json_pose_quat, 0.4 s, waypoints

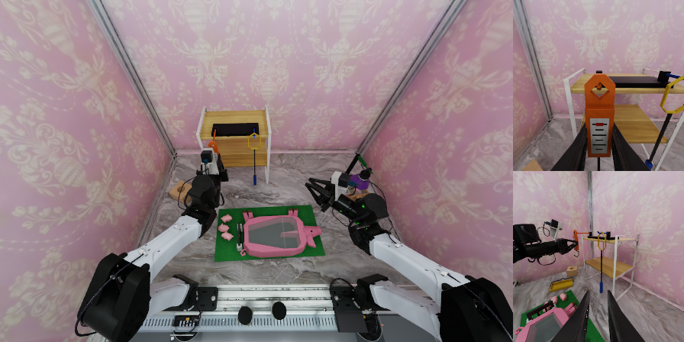R 308 -125 291, 61 78 12, 79 -62 -1, 25. L 409 220 316, 99 5 9, 5 -100 0, 30. Camera -51 64 797, 63 0 -77, 0 -100 0
{"right": {"position": [0.308, -0.125, 0.291], "rotation": [0.331, -0.599, -0.286, -0.671], "gripper": 0.025}, "left": {"position": [0.409, 0.220, 0.316], "rotation": [0.020, -0.674, -0.016, -0.738], "gripper": 0.030}}

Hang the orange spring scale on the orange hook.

{"right": {"rotation": [0.331, -0.598, -0.287, -0.671]}, "left": {"position": [0.413, 0.220, 0.318], "rotation": [0.023, -0.677, -0.010, -0.736], "gripper": 0.023}}
